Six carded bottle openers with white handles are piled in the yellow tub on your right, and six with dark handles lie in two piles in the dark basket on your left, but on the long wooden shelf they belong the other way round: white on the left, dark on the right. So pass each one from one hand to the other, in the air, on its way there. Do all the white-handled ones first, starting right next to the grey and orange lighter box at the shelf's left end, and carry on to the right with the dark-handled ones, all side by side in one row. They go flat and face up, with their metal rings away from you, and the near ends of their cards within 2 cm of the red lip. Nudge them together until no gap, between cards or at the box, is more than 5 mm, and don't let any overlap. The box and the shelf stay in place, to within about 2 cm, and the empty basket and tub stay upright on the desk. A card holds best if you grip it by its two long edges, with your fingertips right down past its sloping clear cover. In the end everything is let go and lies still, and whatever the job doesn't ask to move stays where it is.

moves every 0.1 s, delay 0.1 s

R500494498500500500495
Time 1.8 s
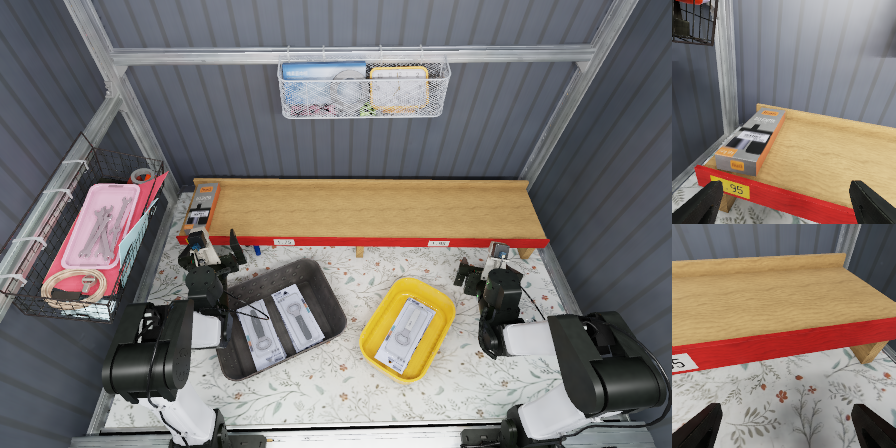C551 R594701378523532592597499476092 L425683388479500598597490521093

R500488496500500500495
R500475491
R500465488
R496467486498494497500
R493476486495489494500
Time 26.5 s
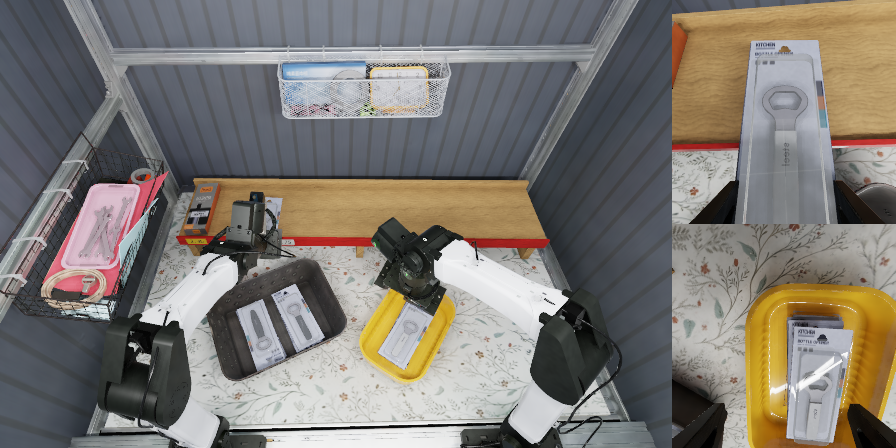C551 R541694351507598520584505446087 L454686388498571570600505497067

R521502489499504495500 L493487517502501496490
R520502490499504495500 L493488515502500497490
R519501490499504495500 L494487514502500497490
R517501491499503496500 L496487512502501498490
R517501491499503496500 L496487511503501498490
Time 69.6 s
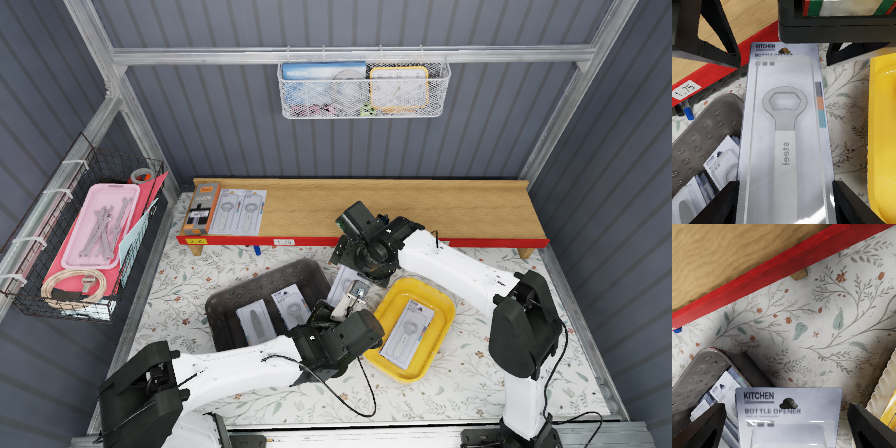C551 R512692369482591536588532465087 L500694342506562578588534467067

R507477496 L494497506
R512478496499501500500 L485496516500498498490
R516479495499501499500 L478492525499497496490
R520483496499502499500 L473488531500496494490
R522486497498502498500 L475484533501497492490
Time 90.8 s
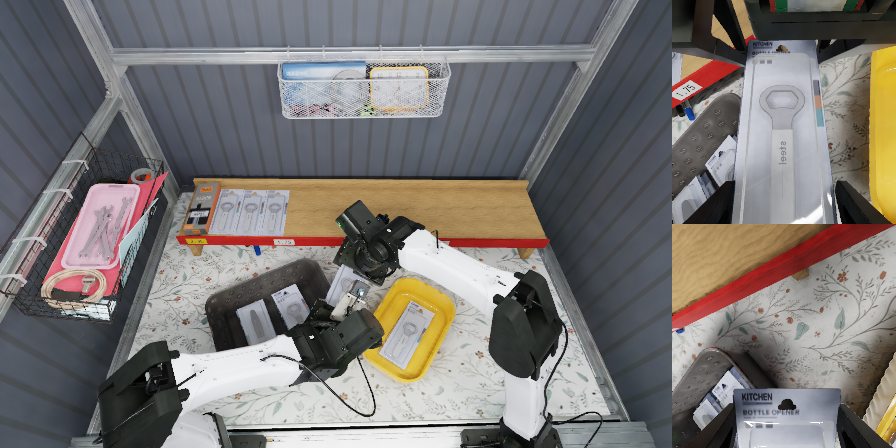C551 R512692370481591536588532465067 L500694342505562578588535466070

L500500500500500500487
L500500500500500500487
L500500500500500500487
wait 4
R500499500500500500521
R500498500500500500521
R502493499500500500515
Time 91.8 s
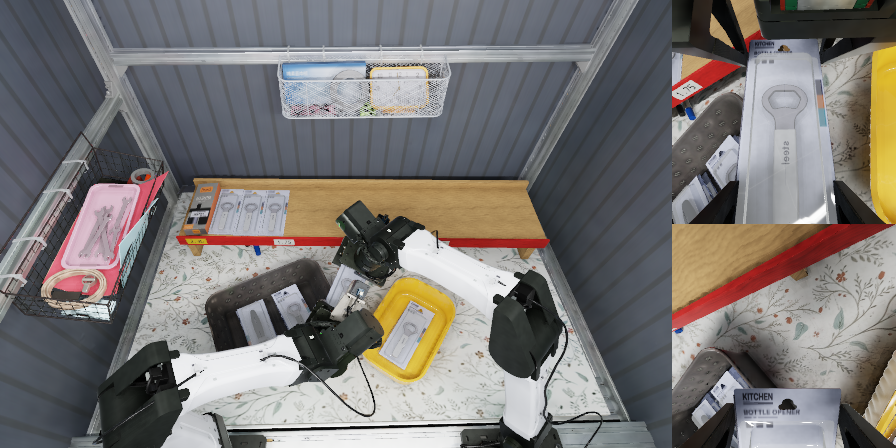C551 R512692370481591536588532465079 L500694342505562578587535466067

R504486498
R507481497 L498498504
R509478498 L496497507501499499490
R515482501499500498500 L489496518500498497490
R522489504498501497500 L485493527500497496490
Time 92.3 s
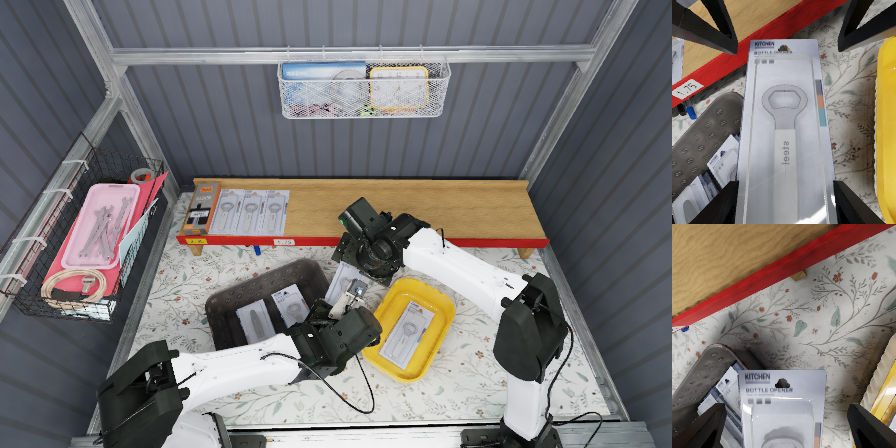C551 R513688368481591537588533465086 L499694343504563578588535467067

R528498506497502495500 L481490535499496494490
R534504509496502494500 L483486537500497492490
R534507509496502494500 L487484537500498491490
R533509507495502493500 L491481539501498490490
R532511505495501493500 L495478542502498489490
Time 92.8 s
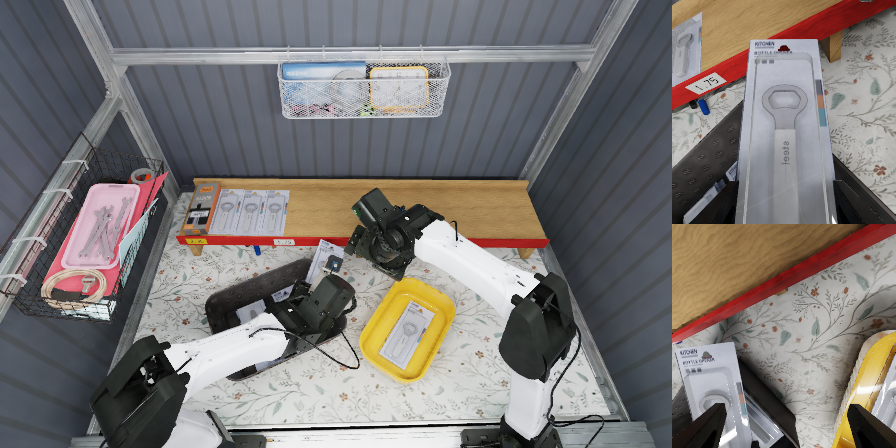C551 R521686371485592535587529460086 L487695357499566575592531475067

R530513503495501493500 L497479542502498489490
R529514502495501493500 L498481543501497490490
R528514500495501493500 L499482544500497490490
R525512499495501494500 L501482541501497490490
R526513497495501493500 L501484540500497491490
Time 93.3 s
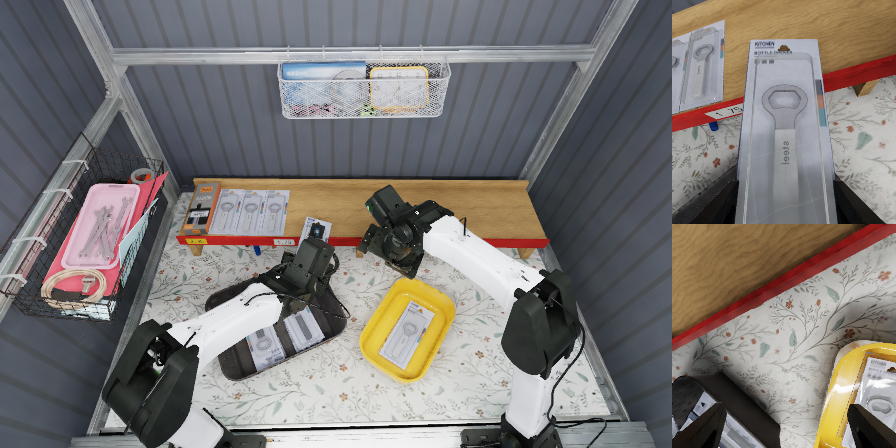C551 R530689373490594532586524455086 L482691373499567574596521483067

R527513495496501493500 L502486540499497491490
R524511494496501493500 L504487536500497492490
R524511492496501493500 L505487537500496492490
R524510492497502493500 L506488538499496491490
R524511491497502493500 L506488537499496491490
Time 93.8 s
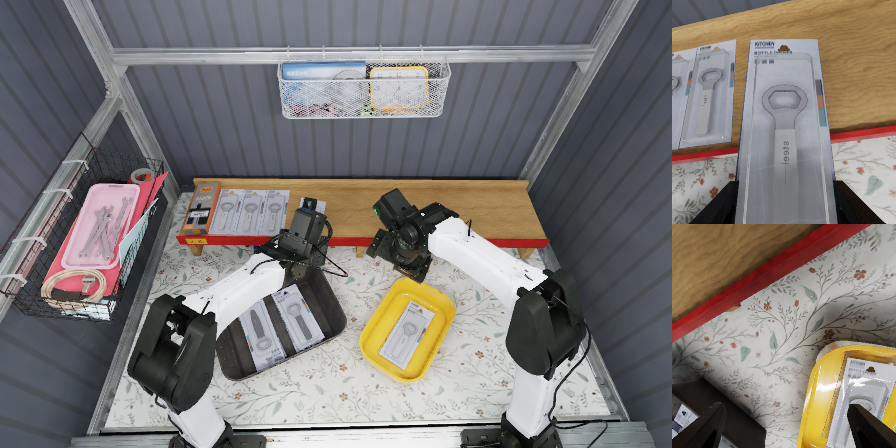C551 R535693371495596528586519452086 L481689388499569572598513488067

R526512487496503492500 L503491538499495491490
R528514484496504492500 L502494537499495492490
R529516478495505491500 L502500535499495492490
R529516475495506491500 L500505532499496493490
R525514475496506491500 L497511520499497494490
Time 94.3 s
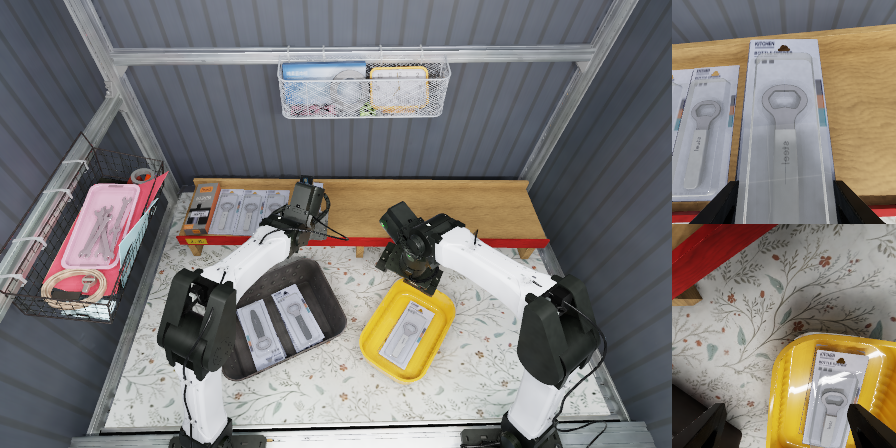C551 R542697363501597523586511449086 L480689404500570571600506495067

R522513475496505491500 L497512513500498495490
R518511478497505492500 L499509508501499495490
R514510480497504493500 L501506506502499495490
R513509483497503494500 L502508505502500496490
R512508486498502494500 L502507505502500497490
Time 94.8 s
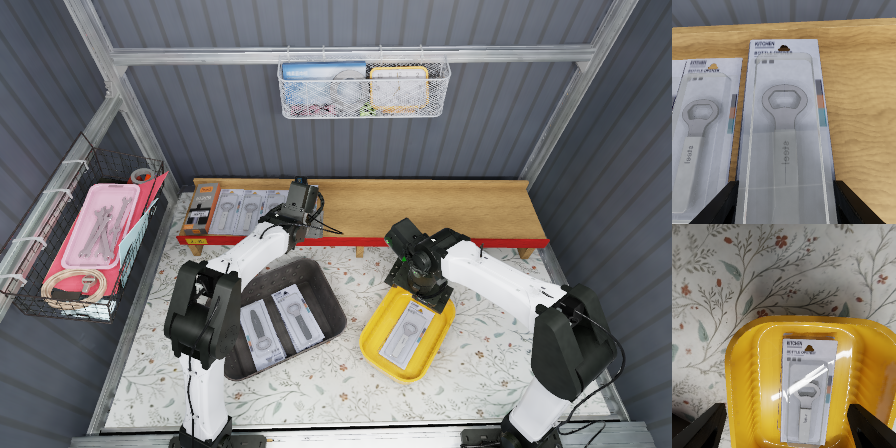C551 R547700355508598520583505444086 L478695407500572569600503497067

R512507488498502494500 L502506505502500497490
R510506489498501494500 L502504505503500497490
R510506491498501495500 L501504505503500497490
R510506491498501495500 L501505505503500498490
R510506491498501495500 L501504505503500498490
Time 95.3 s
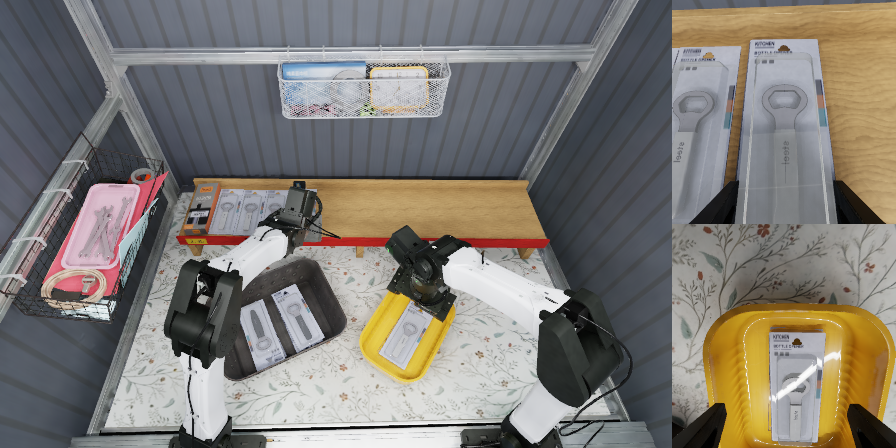C551 R549702351510598518582502442086 L477698407500573569600502497067

R508505493498500495500 L502502506503500498490
R507505495499500495500 L503500505502500498490
R507504497499500496500 L503499505
R507504497499500496500 L503499504
R507503498499500496500 L503499504
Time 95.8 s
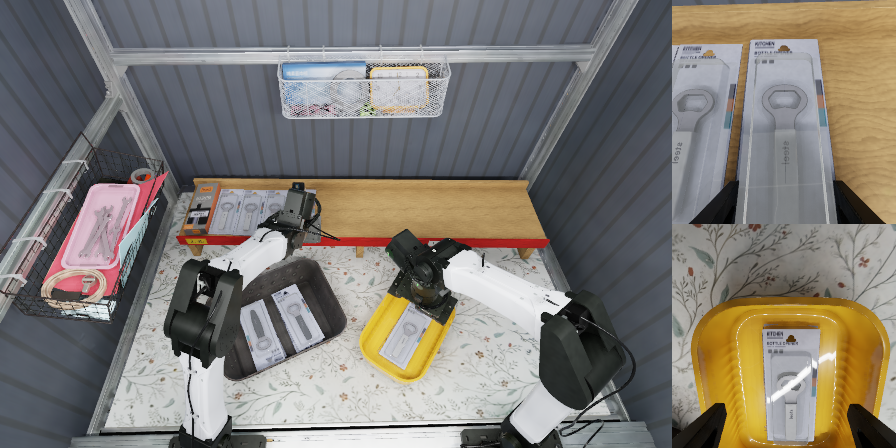C551 R549702349511598518581502442086 L476699407500572569600502498067

R507503498499500496500 L503499504
R506503498499500496500 L503499504
R505503498499500497500 L502499503
R504503498 L501499502
R503503498 L501499501
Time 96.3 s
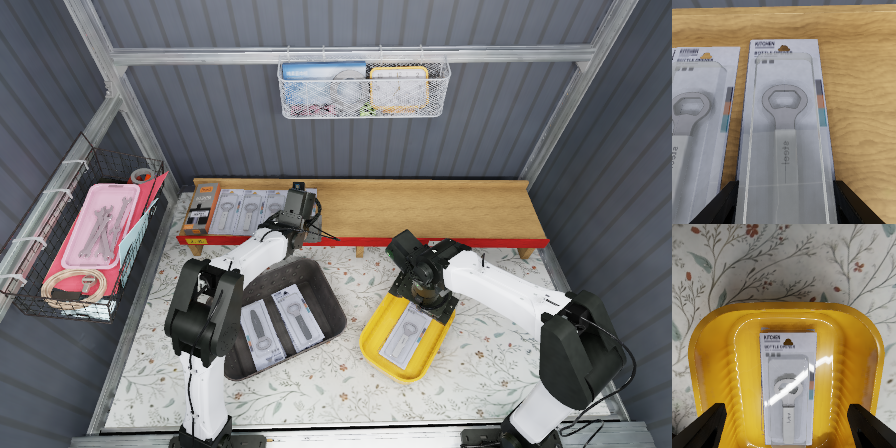C551 R550703350513597519581500442086 L477699408501571570600501497067

R502502498
R501502499
R501502499
hold
hold
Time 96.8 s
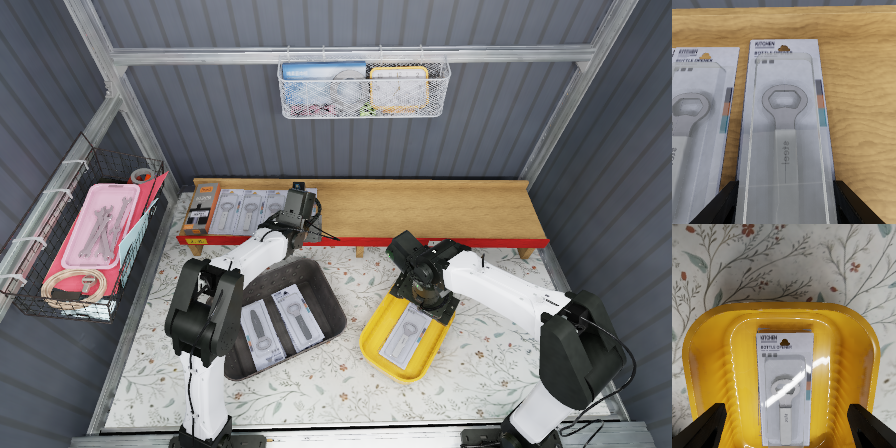C551 R551703349514597518581499441086 L477699408501571570600501497067

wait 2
R500505501 L500499500500500500514
R501508503 L500499500500500500508
R502517506 L501497502500500503506
R501523509500499501500 L501495504500499506500
R501530511 L502494510500499511500
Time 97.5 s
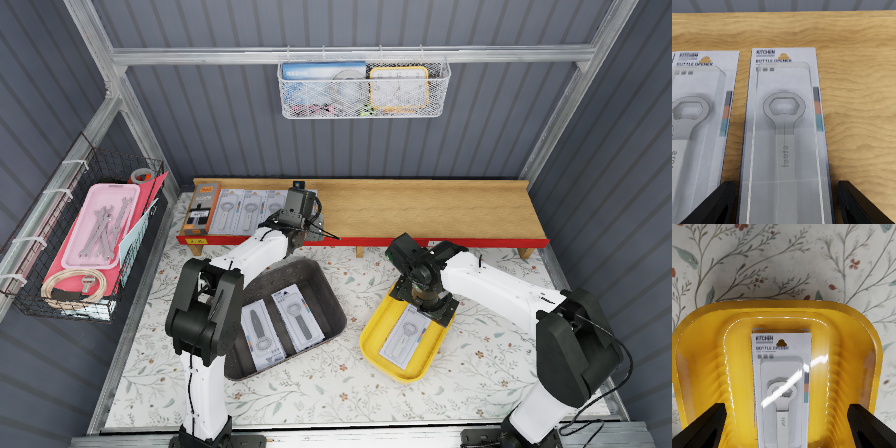C551 R551706349515598516581497442086 L477698409501571571600501498075

R501533514 L501495514499499515500
R499529514503498502500 L503499517499500517500
R498525514503498503500 L503502517498501518500
R497519514504499503500 L501506513497501515500
R498517513504499503500 L499507511496501512500
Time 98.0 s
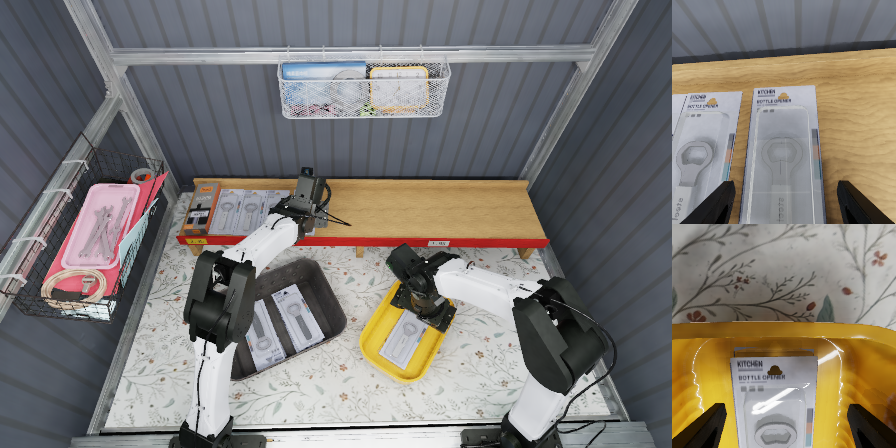C551 R553718350517598514582495442086 L479695419492568573599512500075

R497514512503499503500 L494506504496501509500
R498512510502499503500 L490505500497501507500
R497507509502499503500 L486505496497500506500
R498504507502499502500 L486504496498500505500
R497502505 L486504496498500504500
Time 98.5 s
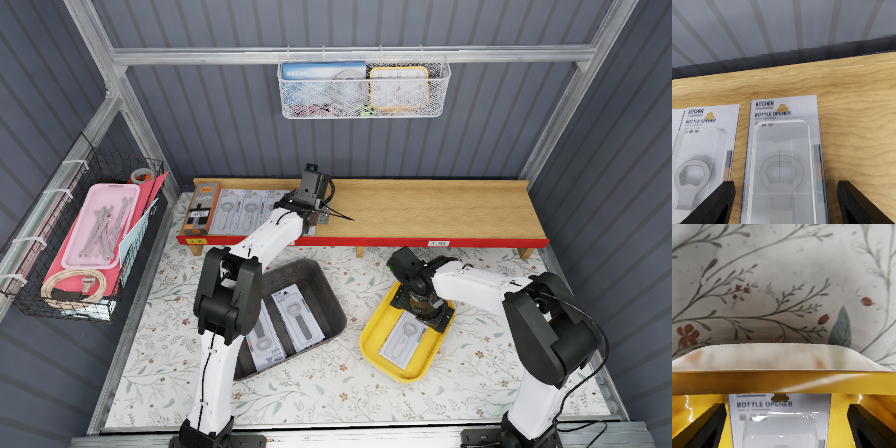C551 R553722352516597516582496443086 L479696422489568572598518498075

R498502504 L485504495498500504500
R498502504 L486503495498501503500
R498502504 L490501495499501503500
R498502503 L488501494498501503500
R499501502 L486501493498500503500
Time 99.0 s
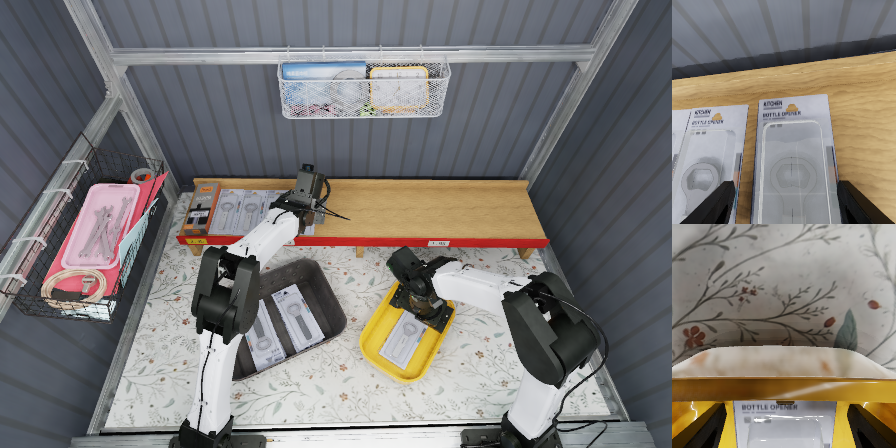C551 R553722353515597517582497443086 L476697423488568572598518499075

L486501492498500503500
L487501491498500503500
L489500491497500504500
L489500491497500504500
L489500491497500504500
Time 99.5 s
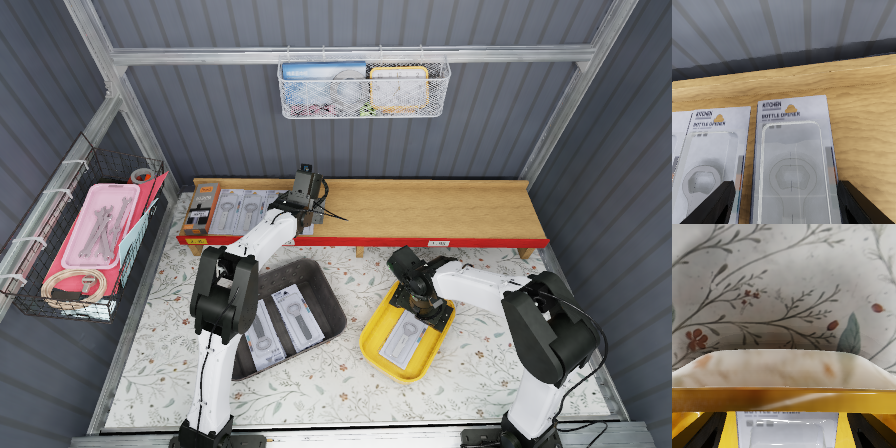C551 R553723353514597517582498443086 L475697423489568573598518498075

L489500491497500504500
L490501491497500504500
L493501493497500503500
L497501495498500502500
L499502497
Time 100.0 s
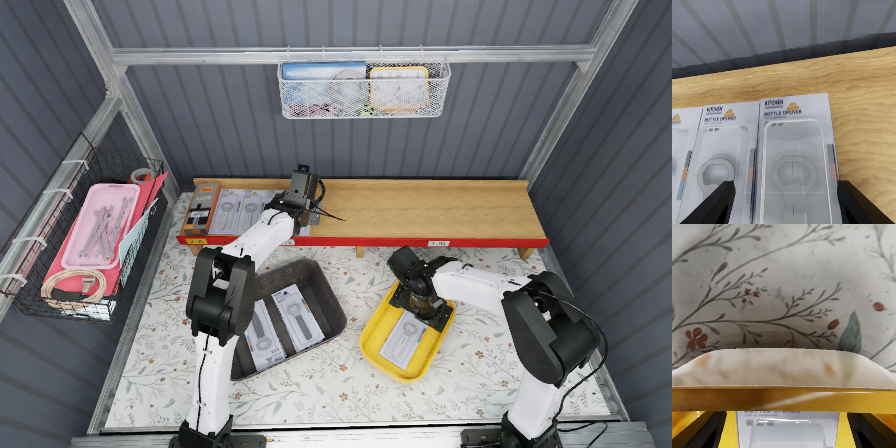C551 R553723353514597517582498443086 L473697422488568572598520498075

L499502498
L500502498
L500502498
L499502498
L500502499
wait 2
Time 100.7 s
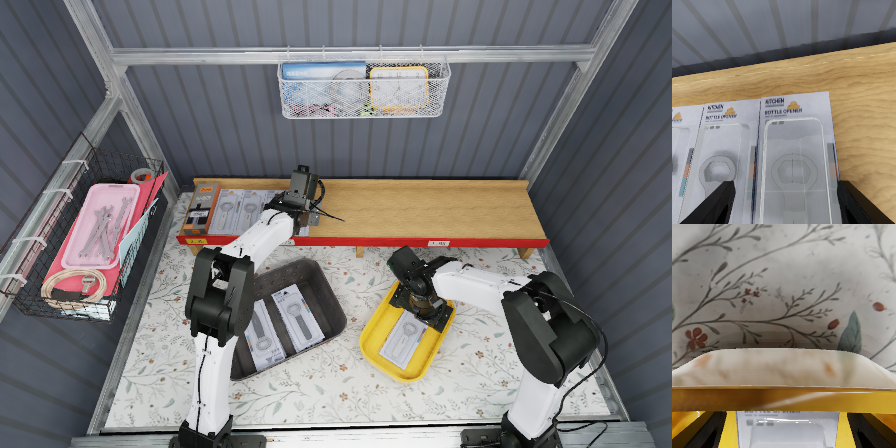C551 R553723353514597517582498443086 L472697421487569571598521498075

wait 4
R500500500500501500468 L505498500500499500513
R500500500500501500468 L509495500500499500513
R500500500500501500482 L513481501500500500508
R500500500500500500488 L515468503
R500497500500500500488 L518460503503502498500
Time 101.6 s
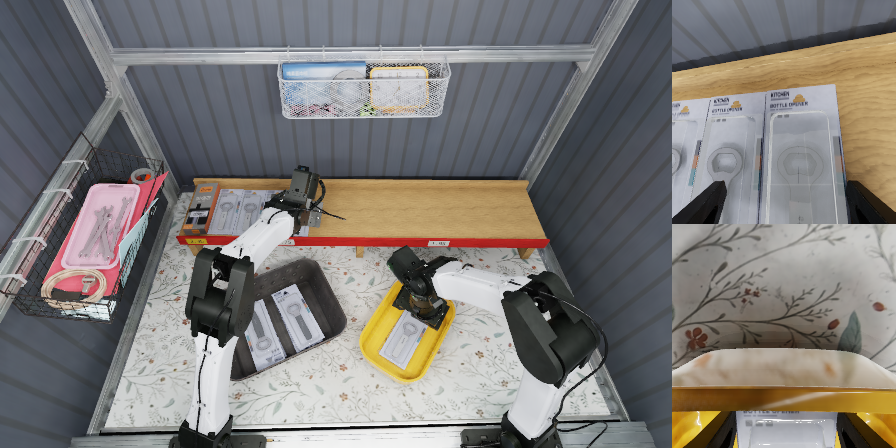C551 R553723353514597517582498443067 L471695419484571569597524498088

R500493500500500500488 L518459501504502497500
R500480500 L519468487503503497500
R500467500 L520469476504504497500
R499457502 L521468466507505496500
R498450503502500502490 L522466463509505495500
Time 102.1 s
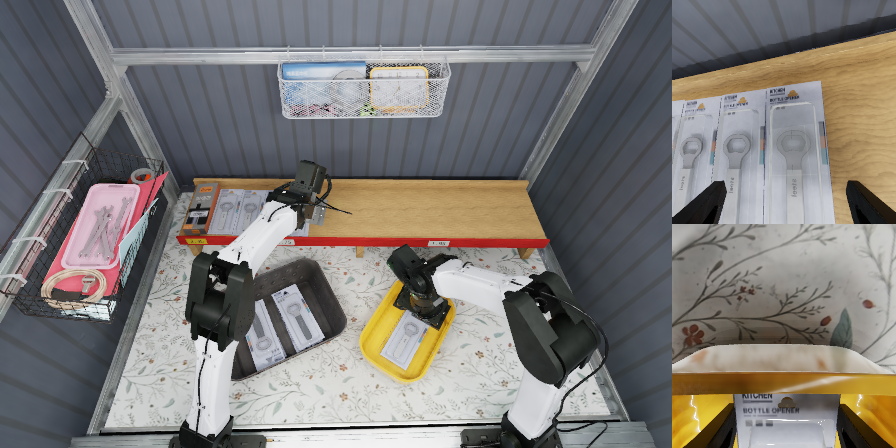C551 R553720353515598515582496443067 L474689413483573566596528495088

R499451501 L522467466511505494500
R500458499501500502490 L523470471512505493500
R499464499501499502490 L523475471512504493500
R499466499502498503490 L523477471512504493500
R498472500502498503490 L521477482511503493500
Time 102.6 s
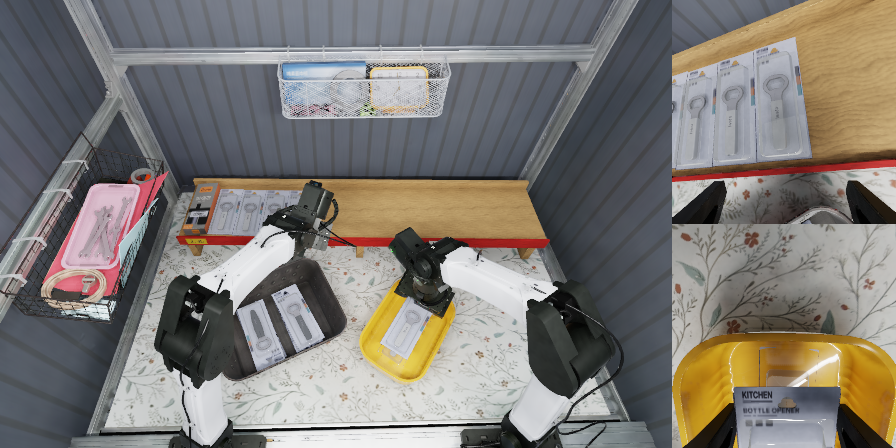C551 R552707354514598517582499443067 L478686393485573567594531487088

R495472503503498504490 L520476482511503492500
R493472507503497504490 L520477480511503492500
R491471509504497504490 L521481470511504493500
R492475508504497504490 L521479479510504492500
R491479508503497504490 L521478480511504492500
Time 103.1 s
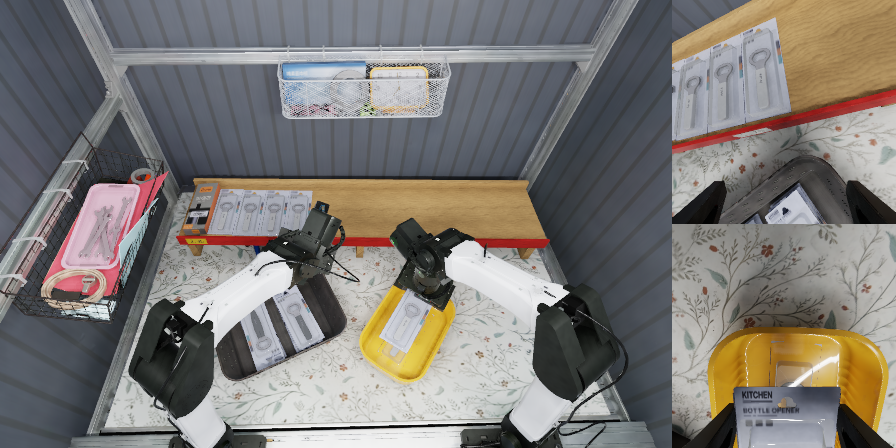C551 R551700356511598519583502444067 L481686378488571569593533482088

R488481510503496504490 L520479478510503492500
R485479514504496505490 L521483469509504493500
R486483512503496504490 L521482477509503492500
R485490512502495503490 L518483476508503492500
R483494512502495503490 L517486473507502493500
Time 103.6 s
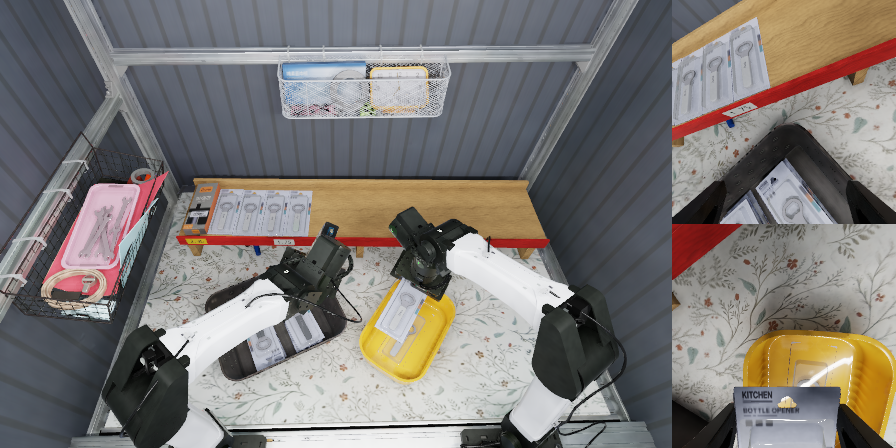C551 R547695360506597524584508446067 L485684366492568573591534477088

R480494516503495504490 L519488465507504494500
R483493514503495504490 L517487474506503493500
R479492514504495505490 L515487474506502493500
R474492514505494506490 L515488471505501493500
R469491516506494507490 L517490463505502494500
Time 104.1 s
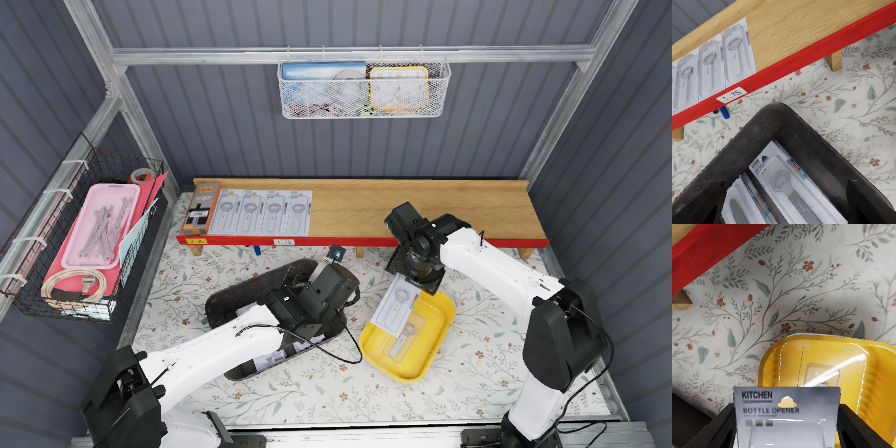C551 R544695363503597524585510449067 L488683352496566575589536473088

R472492514505494506490 L515491471504502493500
R467491514506494507490 L512492472504500493500
R463490513506493508490 L513494469503500494500
R460490513507493508490 L515494466503501494500
R454489511508493509490 L515496469503501493500
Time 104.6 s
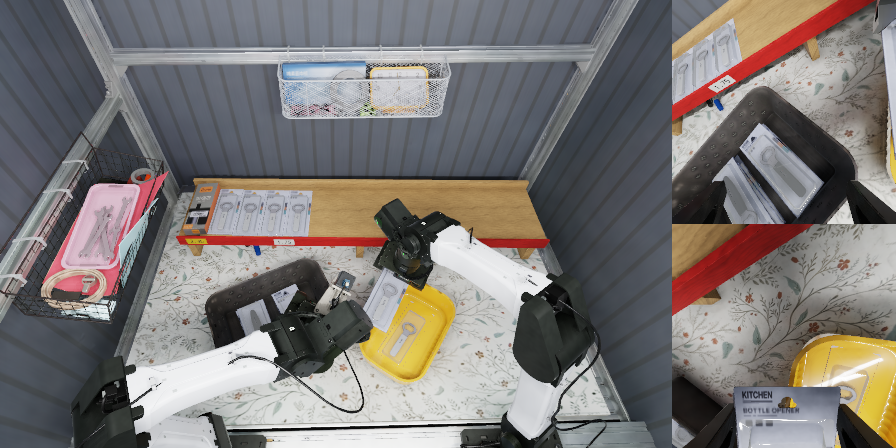C551 R536695367497596527587516453067 L492683338500564577587538468088

R453489510508493509490 L511498476503499493500
R453489509507494509490 L511499480503498493500
R457489509507495509490 L511500489502498493500
R464489508506497508490 L511501496502498493500
R469490506505498507490 L511503501501498494500
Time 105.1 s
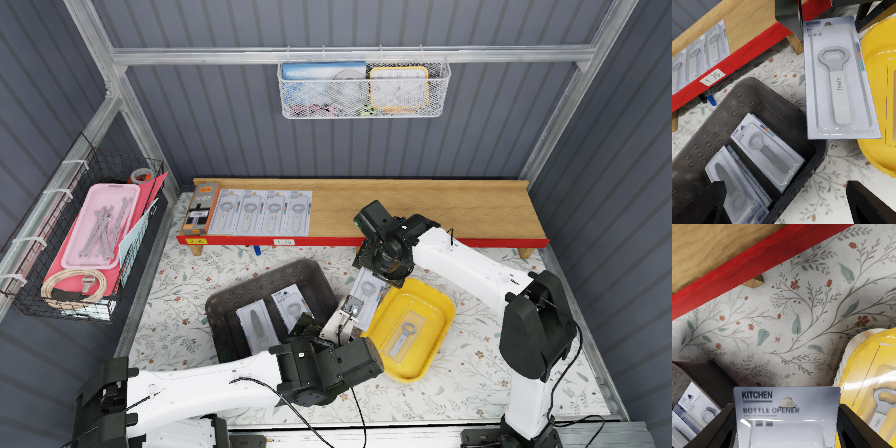C551 R523695368489594531589523461067 L494684328502563578586538466088

R472489506505498506490 L513504502501499494500
R474490506505498506490 L514503502501499493500
R478490505504498506490 L514501502501499493500
R480490505504499505490 L515500505501499493500
R479490505504499505490 L515501507501500493500
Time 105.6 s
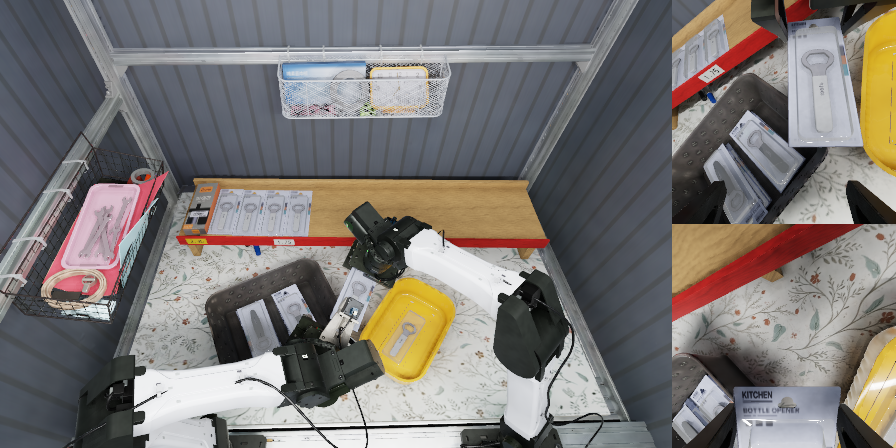C551 R518694368486593533589526463067 L494686328501563578586539467088

R477490505504498505490 L515501509502500493500
R479491504504498505490 L514501509502500493500
R482491505504499505490 L514500507501500493500
R485491505504499504490 L514498505501501493500
R486491505504499504490 L513497504501501494500
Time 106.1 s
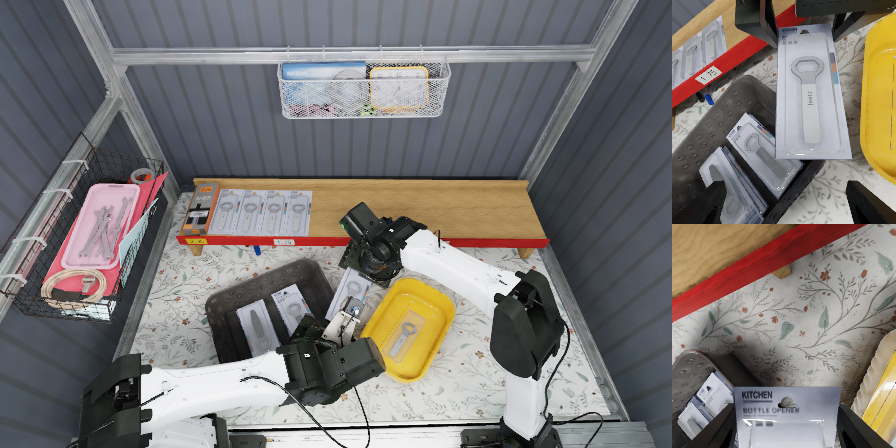C551 R515694368485593533589528464067 L495687330501562578586539468088

R486491504503499504490 L512498504500501494500
R486491504503499504490 L512497503500500494500
R488492504503499504490 L511498502500500494500
R493495503502499503490 L509499501500501496500
R497498501 L507498500500501496500
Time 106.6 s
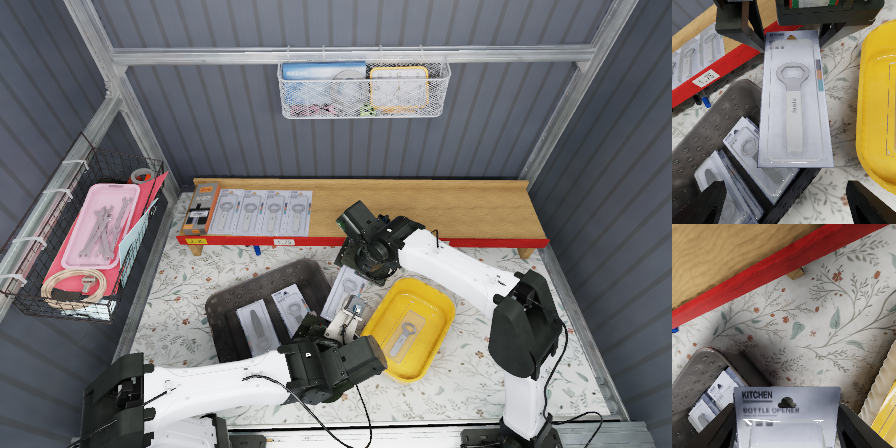C551 R512692369482592536588531465067 L497687331503562579587537468088

L505498500
L502499500
L501499499
L500499499
hold
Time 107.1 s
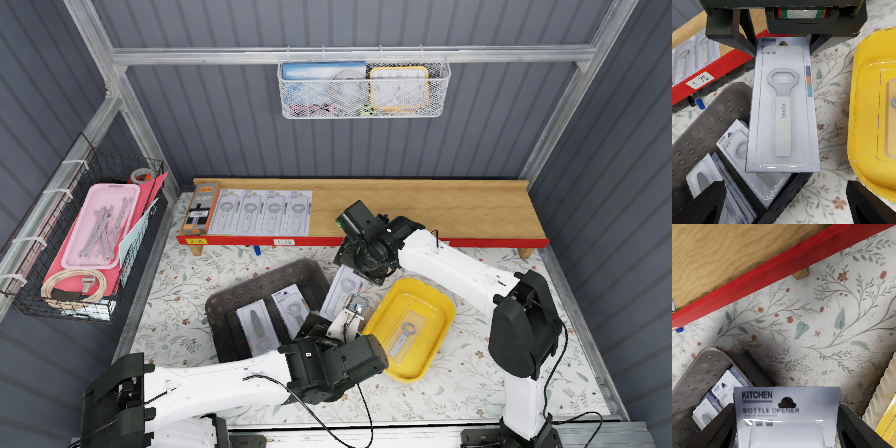C551 R511692370481591536588532465067 L499687331505562579588534467088

hold
L500501505
L500504509
L501508516
L501512519
L502516518499500502500
L502515515
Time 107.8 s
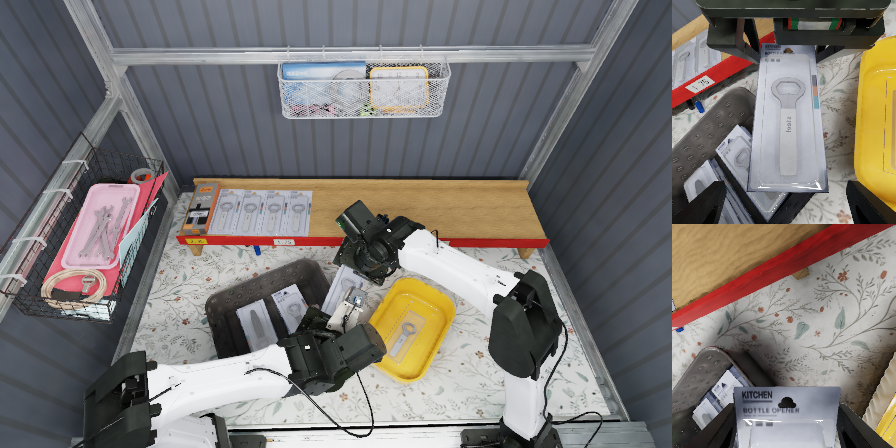C551 R511692370481591536588532465067 L499688336505561579589533469088

L503513512
L502510510
L501510508
L501510507
L500511508
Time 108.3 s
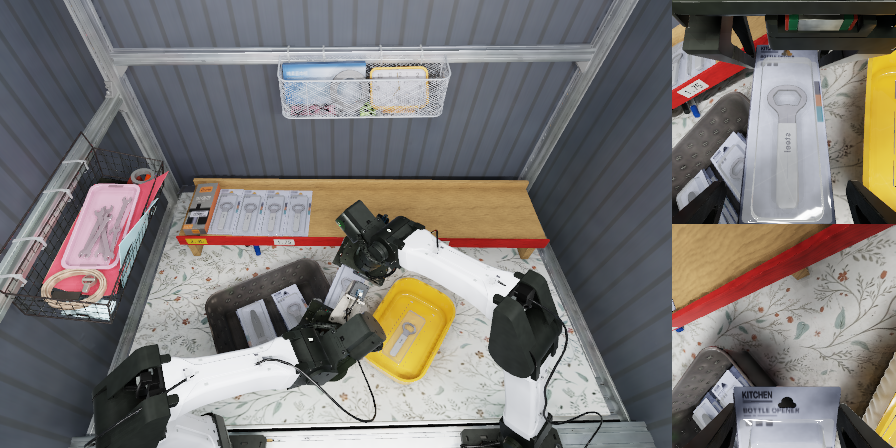C551 R511692370481591536588532465067 L500691340505562579589534468088

L500511508
L499510506
L499508503
L499507501
L498507500
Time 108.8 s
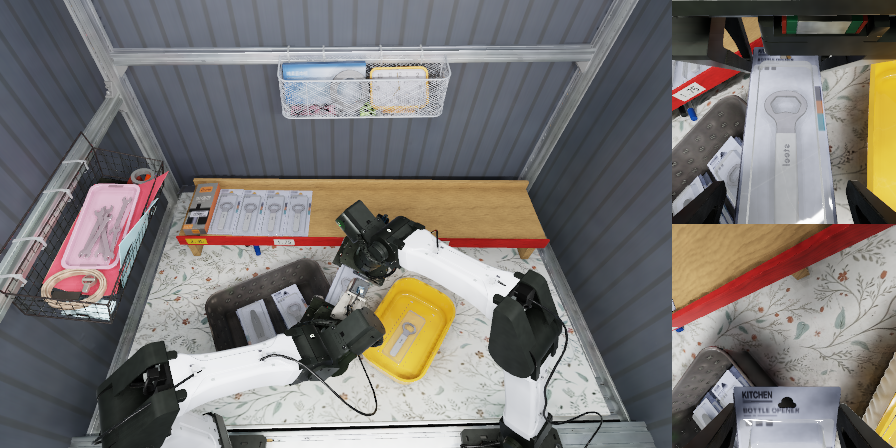C551 R511692370481591536588532465067 L500692342505562579588534468088

L497507500
L497508500
L497507500
L499504501
hold
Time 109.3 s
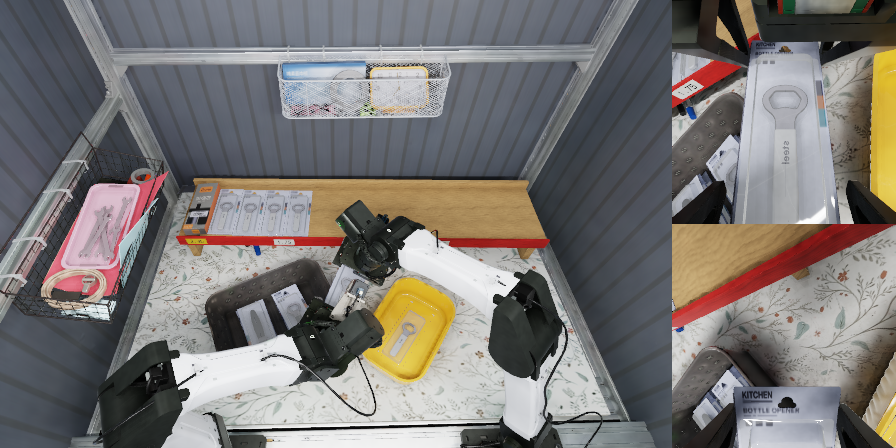C551 R511692370481591536588532465067 L500694342505562578588535467088

hold
hold
hold
L500499500500500500465
L500500500500500500465
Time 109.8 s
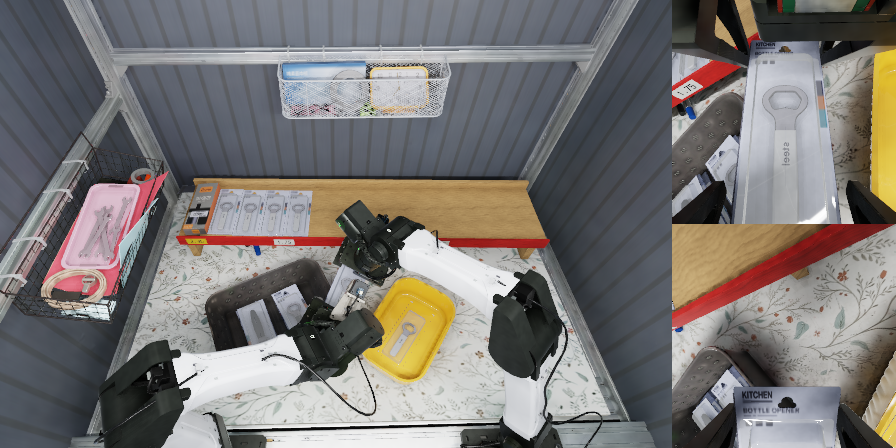C551 R511692369481591536588532465067 L500694342505562578588534467081

L500500500500500500481
L500499500500500500487
L500499500500500500487
L500499500500500500487
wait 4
R500499500500500500521
R501498500500500500521
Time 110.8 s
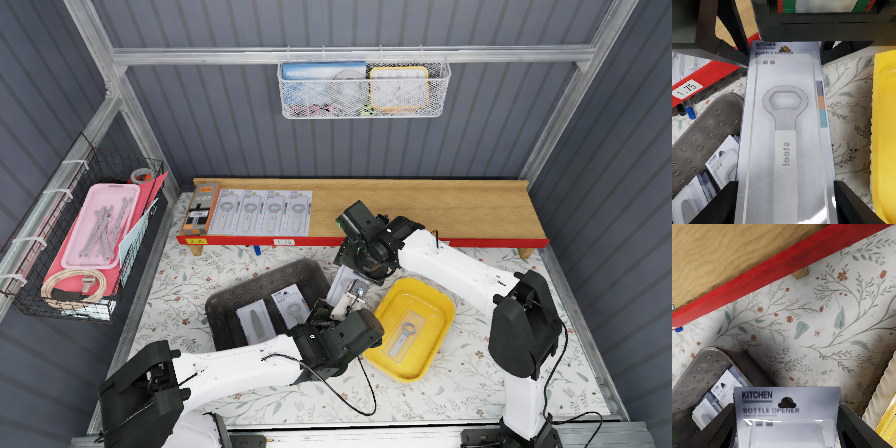C551 R511692369481591536588532465069 L500694342505562578588534467068

R503492499500500500515
R504487498
R506482497 L497499504
R506477497 L495498507500499499490
R510479500500501499500 L488496519500498497490
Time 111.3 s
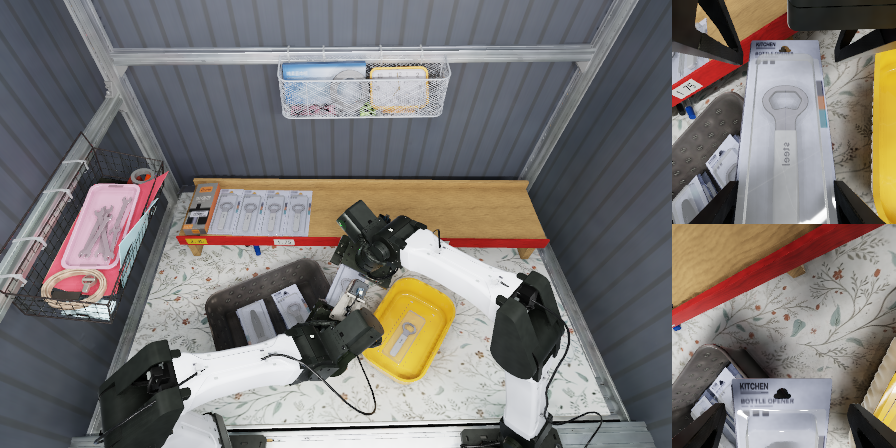C551 R513691368481592535588531465087 L499694343504563578588535467068

R515483503 L483494528500497495490
R522492506499503497500 L480491535500496493490
R527498507498503496500 L481489536500497492490
R526501507498502496500 L485488533500499491490
R528505507497502495500 L489485535501499490490
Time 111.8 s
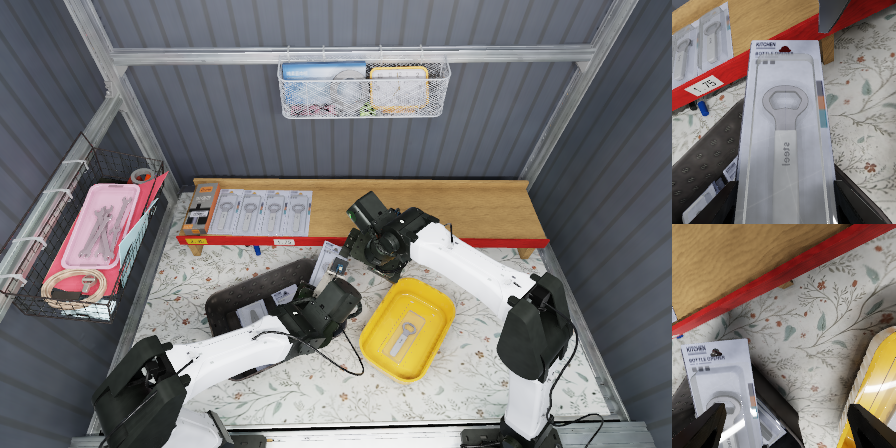C551 R518687370484592535587530461087 L489695355499566576591532474068

R530509506496502494500 L493482539502499489490
R525509504496502494500 L500481533503500490490
R524511502496501494500 L504483536502499491490
R523512501496501494500 L505487538501499491490
R519511501496501495500 L505489531501499493490
